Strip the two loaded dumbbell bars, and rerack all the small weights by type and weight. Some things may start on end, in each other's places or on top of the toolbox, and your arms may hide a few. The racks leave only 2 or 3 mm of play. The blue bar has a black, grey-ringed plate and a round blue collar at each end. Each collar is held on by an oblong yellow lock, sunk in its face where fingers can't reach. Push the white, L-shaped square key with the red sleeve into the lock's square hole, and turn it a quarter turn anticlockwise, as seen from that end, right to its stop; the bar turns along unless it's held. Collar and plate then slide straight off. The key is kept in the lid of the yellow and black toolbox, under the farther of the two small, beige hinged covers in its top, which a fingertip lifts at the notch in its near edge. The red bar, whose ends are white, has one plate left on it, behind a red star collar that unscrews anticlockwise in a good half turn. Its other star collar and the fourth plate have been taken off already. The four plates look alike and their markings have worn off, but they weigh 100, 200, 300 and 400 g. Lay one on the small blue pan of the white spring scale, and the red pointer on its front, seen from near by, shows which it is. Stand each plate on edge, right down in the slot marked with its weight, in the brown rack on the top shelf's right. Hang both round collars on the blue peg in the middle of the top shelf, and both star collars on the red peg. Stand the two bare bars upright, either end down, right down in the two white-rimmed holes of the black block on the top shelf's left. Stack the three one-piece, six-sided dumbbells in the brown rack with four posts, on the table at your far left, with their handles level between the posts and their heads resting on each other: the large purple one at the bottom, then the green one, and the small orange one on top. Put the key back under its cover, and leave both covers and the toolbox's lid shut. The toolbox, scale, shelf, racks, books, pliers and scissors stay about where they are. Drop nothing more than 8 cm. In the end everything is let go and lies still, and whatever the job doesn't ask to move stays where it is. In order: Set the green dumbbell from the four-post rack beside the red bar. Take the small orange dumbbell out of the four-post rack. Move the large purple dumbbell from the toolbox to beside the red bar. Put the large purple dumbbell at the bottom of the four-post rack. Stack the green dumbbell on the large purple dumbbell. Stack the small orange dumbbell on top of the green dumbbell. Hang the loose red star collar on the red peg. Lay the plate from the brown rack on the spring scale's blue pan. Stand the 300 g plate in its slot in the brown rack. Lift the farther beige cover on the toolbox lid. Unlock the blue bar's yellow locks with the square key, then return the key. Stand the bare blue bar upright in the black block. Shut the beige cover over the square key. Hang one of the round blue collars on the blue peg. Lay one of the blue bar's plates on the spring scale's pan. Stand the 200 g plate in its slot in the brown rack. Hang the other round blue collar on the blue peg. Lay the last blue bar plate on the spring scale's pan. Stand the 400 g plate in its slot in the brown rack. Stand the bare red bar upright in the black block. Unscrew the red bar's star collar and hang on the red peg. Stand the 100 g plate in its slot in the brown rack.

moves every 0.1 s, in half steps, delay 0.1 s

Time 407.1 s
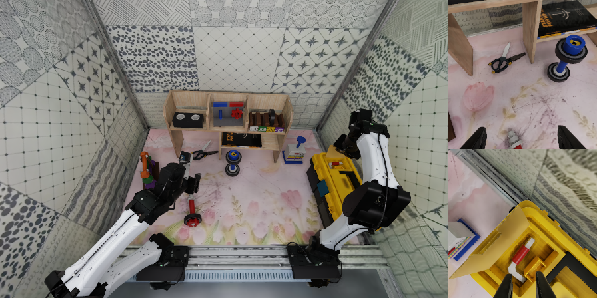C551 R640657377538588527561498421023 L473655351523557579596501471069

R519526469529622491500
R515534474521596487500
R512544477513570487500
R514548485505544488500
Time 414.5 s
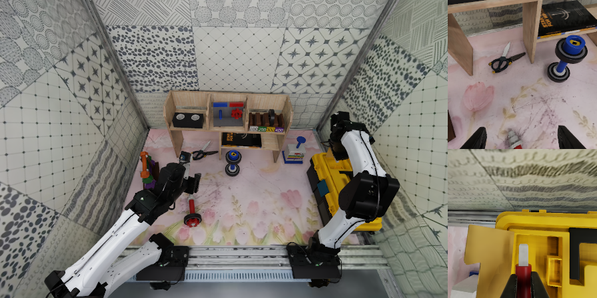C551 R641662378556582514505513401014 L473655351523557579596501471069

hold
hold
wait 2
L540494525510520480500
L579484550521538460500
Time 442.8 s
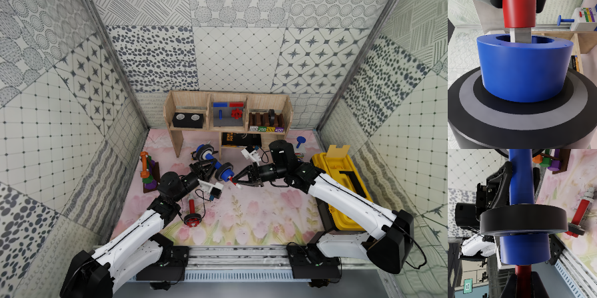C551 R515642334407536494534591524014 L500641354574493566506600505024

R504508505515500489490 L504508499
R505508509498500507490 L502508499
R506504511483502520490 L502506499
R500504506492500513490 L500506500
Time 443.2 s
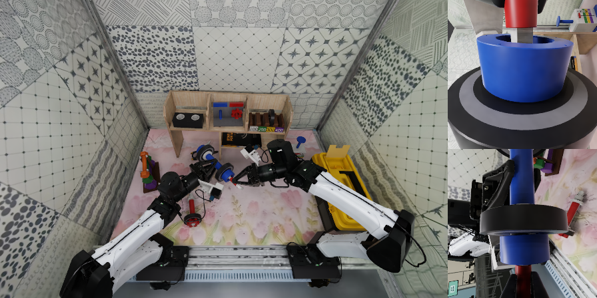C551 R515643334408539495536589527014 L500642354575494566505600503024

R498500501504500501490 L502500499
R498494501524500482490 L502492499
R501492504538500469490 L500490500
R502494506548500459490 L500490500
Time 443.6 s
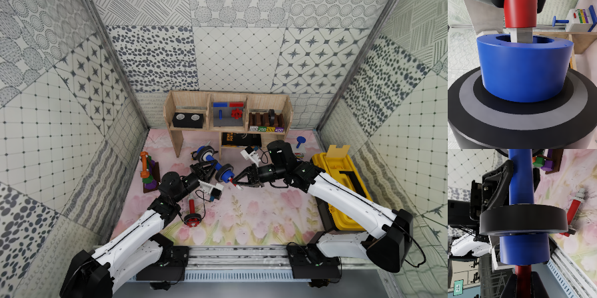C551 R515644334409542496539588528014 L500643354575495566504600502024

R502498508553500455490 L500494500
R502504508555498455490
R502504508555496455490
R502504508545496464490
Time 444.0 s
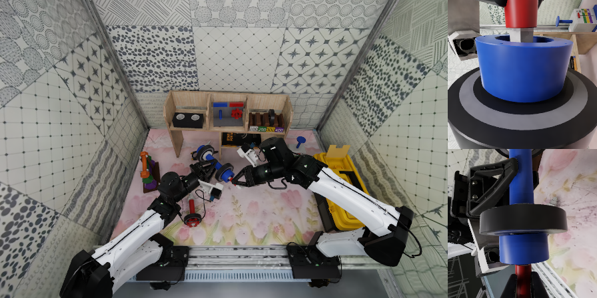C551 R515643334422562507558568546014 L500642354575493566505600504024

R503502510535496472490
R501502510522498484490
R501500510514498491490
R499500509511498496490 L499502503
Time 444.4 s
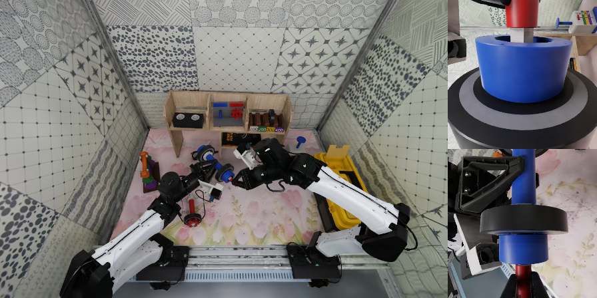C551 R515643333430570515565553554014 L500641354575493565505600504024

R499502509511498496490 L499502503
R499502509511498496490 L499502503
R499502509511498496490 L499502504
R499500509510498497490 L499502503
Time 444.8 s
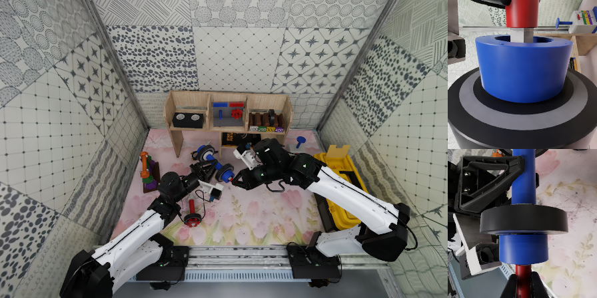C551 R515643333431570515565552555014 L500641354575493565505600505024

R501500508508498498490 L499502503
R500500506506498498490 L499502503
R499500504
R499498504
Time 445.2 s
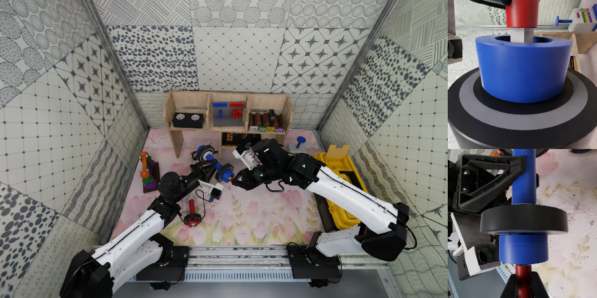C551 R515644334431571516565550557014 L500642354575494566504600505024

R501496502
R501496502
R501496502
R501496502
R501496502
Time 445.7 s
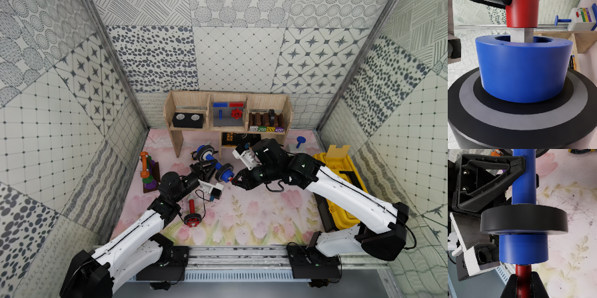C551 R515644334431571516565550557014 L500642354575494566504600504024

hold
R502488493490498516490
R503478482479496532490
R504484480472496536490
R509486482470500537490
R520492472474502523490 L498494501
R529498461478506511490 L498494501507498502490
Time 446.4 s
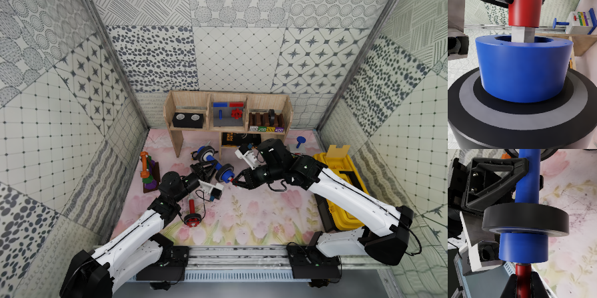C551 R516644333423563510556561556014 L501643354575496565506600500024

R542494436477504512490 L497494503507498502490
R554488413470502516490 L494494506507496502490
R570490406461504528490 L492494507504494501490
R578502403449504536490 L492494509501494496490
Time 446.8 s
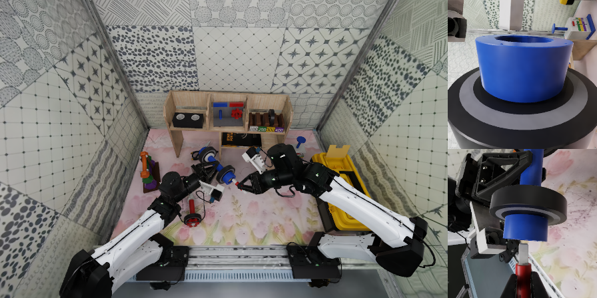C551 R521642328419558511554564555014 L502643353577496563505600501024

R559518416439500532490 L490492509483496480490
R532516424436494529490 L489492510466498467490
R506510439445488520490 L488490508445500446490
R498514450453486511490 L492490507428502433490
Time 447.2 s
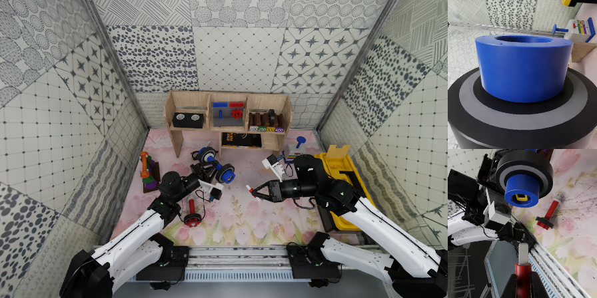C551 R531641321412546510545578544014 L501643354576496564512599492024

R500514456462488506490 L493490504421504425490
R502518460465490503490 L493490504418506422490
R503520463466492500490 L493490504418506422490
R503522465468492500490 L493490504418506422490
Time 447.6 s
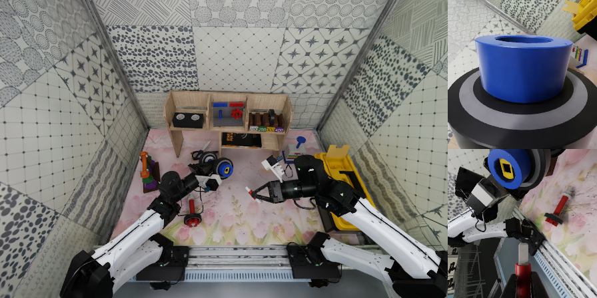C551 R530640319410543506541582540014 L500643355576496565541581457024

R504518467473492500490 L494490502420506423490
R504512473477494501490 L496490501420508423490
R504506480485496501490 L496490501420508423490
R503500489492498501490 L496490501420508423490
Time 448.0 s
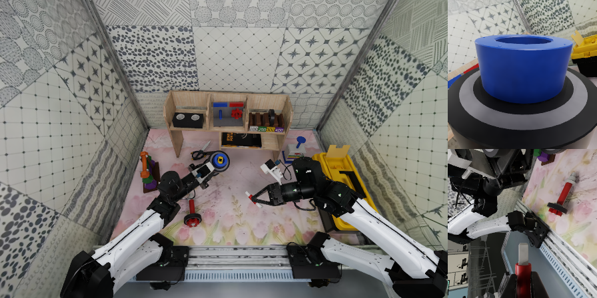C551 R530642316410543499540586532014 L499643355575496565561539432024

R502500493 L496490501420508423490
L496490501420508423490
L496490501420508423490
L496490501422508422490
